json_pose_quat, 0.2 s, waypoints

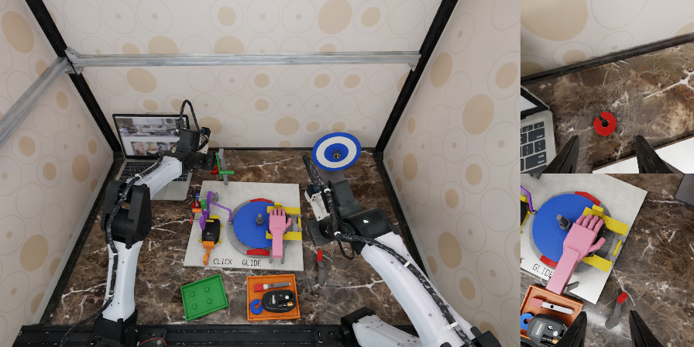R 242 -211 201, 46 19 -87, 37 -93 0, 42. L 600 140 98, 67 -24 -70, -32 -95 2, 56. Camera -135 -54 879, 65 0 -76, -1 -100 0
{"right": {"position": [0.242, -0.211, 0.201], "rotation": [0.049, -0.949, -0.183, -0.252], "gripper": 0.042}, "left": {"position": [0.600, 0.140, 0.098], "rotation": [0.070, 0.911, -0.145, 0.379], "gripper": 0.056}}

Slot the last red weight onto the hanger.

{"left": {"position": [0.612, 0.144, 0.071], "rotation": [0.056, 0.915, -0.131, 0.378]}}
